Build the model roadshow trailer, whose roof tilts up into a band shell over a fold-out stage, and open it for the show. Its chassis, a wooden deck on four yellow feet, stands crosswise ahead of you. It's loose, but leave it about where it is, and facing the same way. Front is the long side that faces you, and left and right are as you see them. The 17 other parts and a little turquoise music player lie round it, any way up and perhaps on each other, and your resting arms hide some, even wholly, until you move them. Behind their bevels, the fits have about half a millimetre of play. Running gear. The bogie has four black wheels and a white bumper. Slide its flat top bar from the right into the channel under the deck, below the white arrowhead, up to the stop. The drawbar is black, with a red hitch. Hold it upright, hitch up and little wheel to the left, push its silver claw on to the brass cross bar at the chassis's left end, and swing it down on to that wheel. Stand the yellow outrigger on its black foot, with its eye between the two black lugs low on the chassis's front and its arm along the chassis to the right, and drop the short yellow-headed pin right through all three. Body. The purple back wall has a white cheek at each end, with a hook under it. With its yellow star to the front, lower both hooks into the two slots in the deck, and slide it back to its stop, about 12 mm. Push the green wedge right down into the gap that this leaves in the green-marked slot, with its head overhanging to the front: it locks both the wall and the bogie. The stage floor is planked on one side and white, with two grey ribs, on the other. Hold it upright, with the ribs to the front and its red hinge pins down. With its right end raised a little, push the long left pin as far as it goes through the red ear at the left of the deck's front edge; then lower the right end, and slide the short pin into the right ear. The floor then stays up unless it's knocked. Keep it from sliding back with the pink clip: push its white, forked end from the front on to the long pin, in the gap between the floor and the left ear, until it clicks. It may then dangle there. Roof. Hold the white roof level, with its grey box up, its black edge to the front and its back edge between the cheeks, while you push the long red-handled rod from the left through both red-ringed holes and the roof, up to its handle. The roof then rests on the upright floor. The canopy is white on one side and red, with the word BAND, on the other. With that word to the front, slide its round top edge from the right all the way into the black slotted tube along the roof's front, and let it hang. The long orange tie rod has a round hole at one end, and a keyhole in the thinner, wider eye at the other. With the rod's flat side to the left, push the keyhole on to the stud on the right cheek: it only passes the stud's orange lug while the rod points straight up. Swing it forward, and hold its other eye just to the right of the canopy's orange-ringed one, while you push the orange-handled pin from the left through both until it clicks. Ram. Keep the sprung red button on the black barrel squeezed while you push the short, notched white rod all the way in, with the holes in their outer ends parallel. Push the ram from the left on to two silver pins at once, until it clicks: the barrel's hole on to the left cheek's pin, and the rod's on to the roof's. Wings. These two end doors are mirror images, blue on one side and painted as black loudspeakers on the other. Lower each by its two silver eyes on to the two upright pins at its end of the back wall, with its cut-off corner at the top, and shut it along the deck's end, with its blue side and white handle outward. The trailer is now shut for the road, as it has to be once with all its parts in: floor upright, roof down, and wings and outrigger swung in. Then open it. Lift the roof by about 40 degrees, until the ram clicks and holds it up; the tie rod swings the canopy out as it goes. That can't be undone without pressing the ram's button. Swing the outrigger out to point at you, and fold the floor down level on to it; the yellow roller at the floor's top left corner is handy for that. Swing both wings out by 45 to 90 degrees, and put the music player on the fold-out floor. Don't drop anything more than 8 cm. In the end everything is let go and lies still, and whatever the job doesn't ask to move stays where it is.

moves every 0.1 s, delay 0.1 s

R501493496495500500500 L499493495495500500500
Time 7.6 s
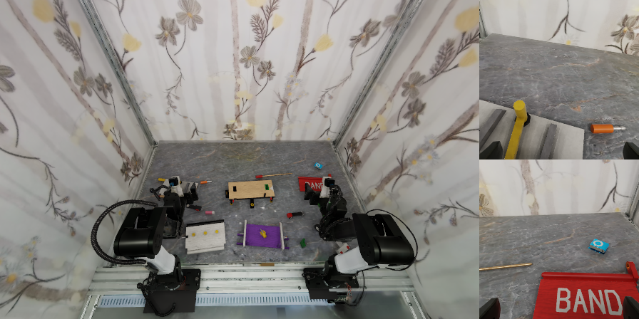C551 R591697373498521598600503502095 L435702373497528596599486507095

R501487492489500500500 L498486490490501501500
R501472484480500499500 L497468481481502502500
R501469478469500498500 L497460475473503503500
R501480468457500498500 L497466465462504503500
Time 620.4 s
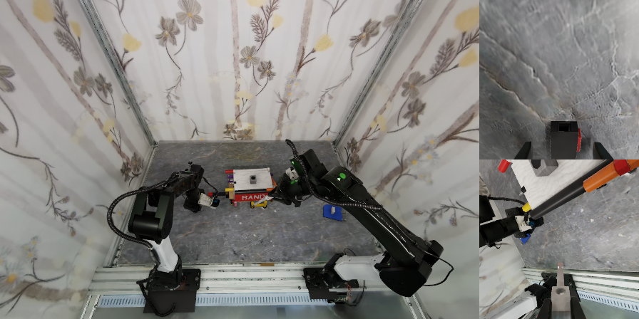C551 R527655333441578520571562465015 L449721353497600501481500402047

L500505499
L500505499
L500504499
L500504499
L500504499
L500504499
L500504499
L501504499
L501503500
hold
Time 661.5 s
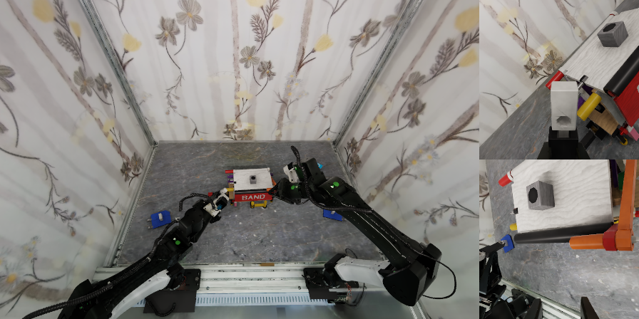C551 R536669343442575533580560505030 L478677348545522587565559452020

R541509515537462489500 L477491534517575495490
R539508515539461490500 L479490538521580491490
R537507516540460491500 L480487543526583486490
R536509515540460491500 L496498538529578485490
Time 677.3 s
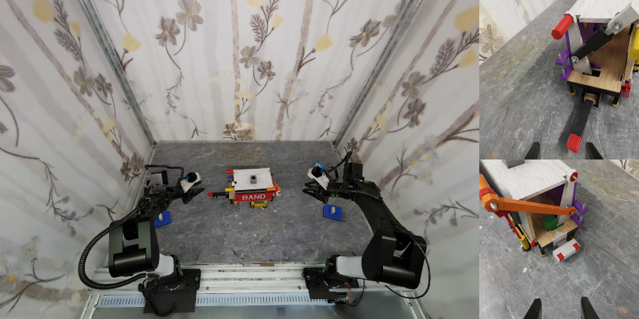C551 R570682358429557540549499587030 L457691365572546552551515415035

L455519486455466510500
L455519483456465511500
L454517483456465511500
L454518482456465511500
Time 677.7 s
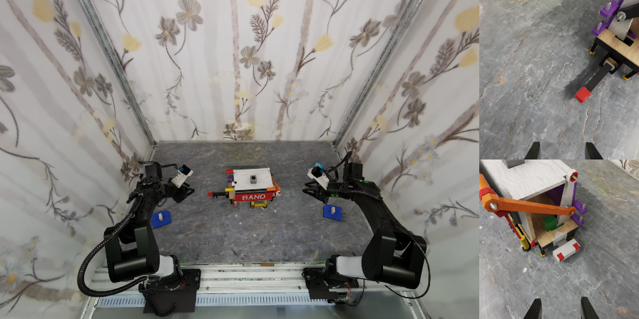C551 R570682358429557540549499587030 L444693363550572548575492434035

L453520480455465511500
L454522477455465512500
L454520475456465512500
L454518474456465512500
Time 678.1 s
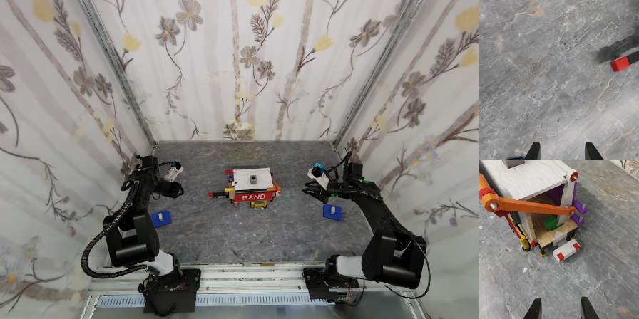C551 R570682358429557540549499587030 L430697359527593525594480472035

L454517473456465513500
L456517471456465513500
L457517468456466513500
L463522463459468512500
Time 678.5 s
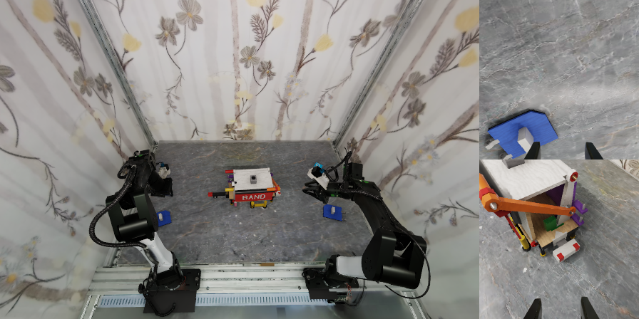C551 R570682358429557540549499587030 L418701357515599499599486507035

L467527460461471512500
L481523464472480509500
L490517474481489507500
L496508484489495505500
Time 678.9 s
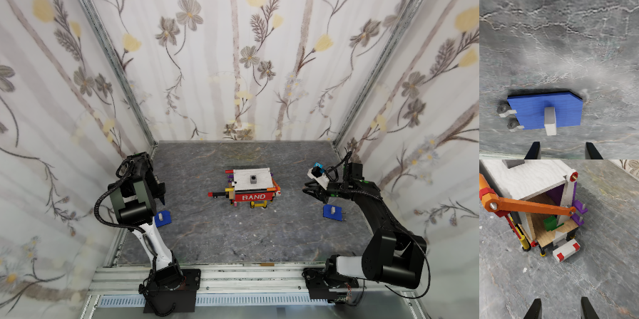C551 R570682358429557540549499587030 L409709349511595472594499534035

L498506487492497503500
L499505489493498502500
L499504490493499502500
L499503492494500502500
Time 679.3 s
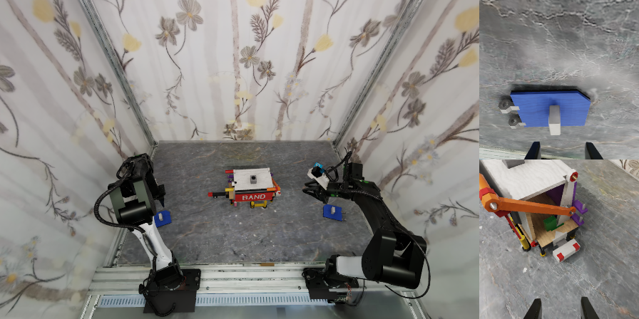C551 R570682358429557540549499587030 L409710347511595469593502537035

L499503493494500502500
L499503493494500502500
L499503493494500502500
L498503493494500502500
L498503493494499501500
L499503493495499501500
L500503493495500501500
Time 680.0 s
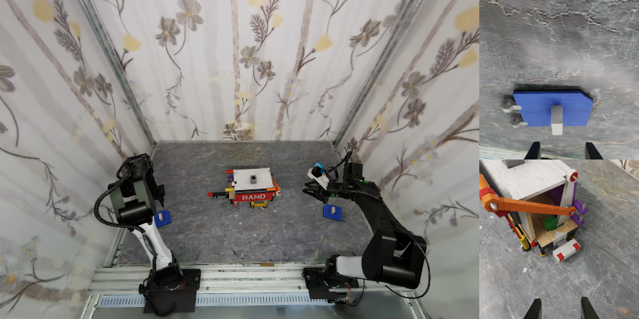C551 R570682358429557540549499587030 L408710346510594469593503537035

L500503493495500500500
L500503493495500500500
L500503493495500500500
L501503494495500500500
L500503493495500500500
L500503494495500500500
L500503493495500500500
L501503493495500500500
L501503494495500500500
L501503494495500500500
L500503493495500500500
L500503493495500500500
L500503493495500500500
L501504492493500500500
L501506491491500499500
L501508490489500498500
L500508490488499497500
L499506492489499497500
L499503493491500498500
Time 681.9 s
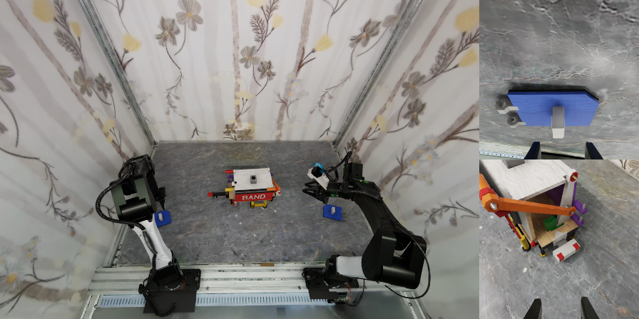C551 R570682358429557540549499587030 L409712344512591461593504537035

L498502493491500498500
L499502492491500497500
L498502494492500498500
L499501494494500498500
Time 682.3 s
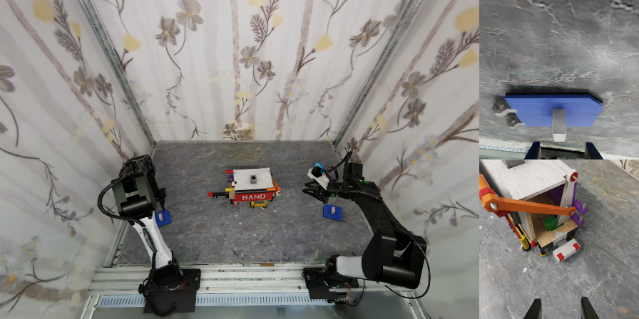C551 R570682358429557540549499587030 L409714343514589456593504538035

L499499495496500499500
L499498496496500499500
L499498496497500499500
L499498496497500499500
L499499497497500500500
L500499497497501500500
L500499497497501499500
L500499497497501500500
L501503495497501499500
L501506493497501499500
L502509492497501499500
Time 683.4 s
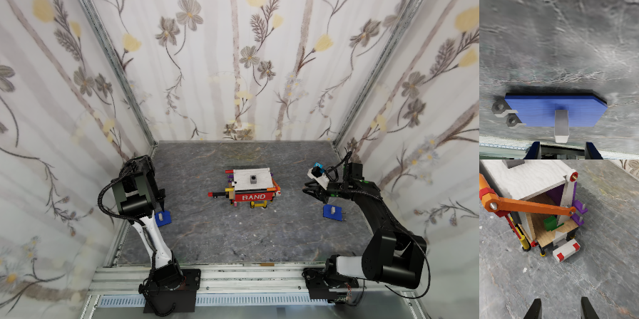C551 R570682358429557540549499587030 L409714343515588454592504538035

L501509493
L501508495
L500508496
L501509495
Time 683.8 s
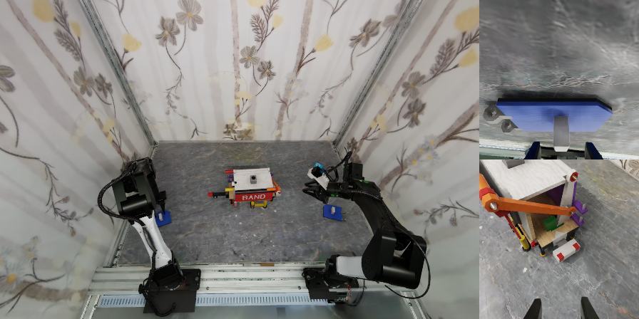C551 R570682358429557540549499587030 L409716341516587453592504538035

L500508496
L500507496
L500504497
L500503497
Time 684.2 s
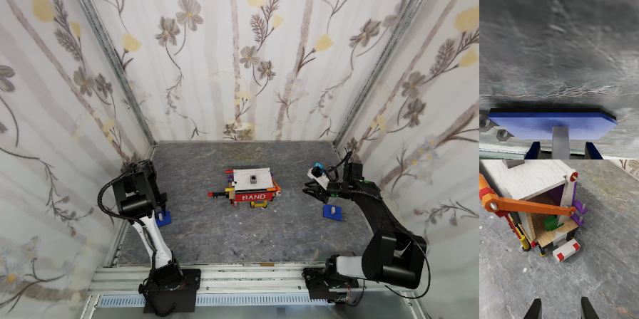C551 R570682358429557540549499587030 L410719340516587453592504538035

L499501498
L499500498
L499500498
L499500498
L499500498
L499500498
L499500498
L499500498
L500500498
L500500498
L500500498
L500500498
hold
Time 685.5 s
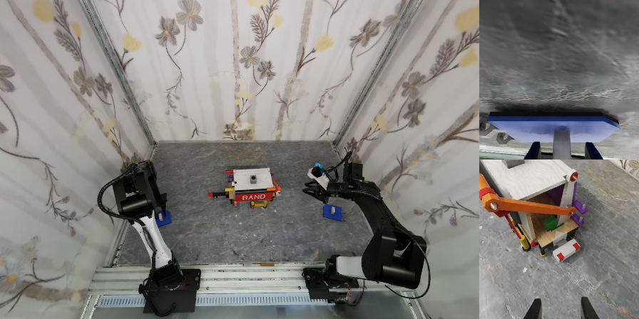C551 R570682358429557540549499587030 L410719340515587453593504537035

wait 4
L501500499499500500481
L501500499499500500481
L500500499499499500487
hold
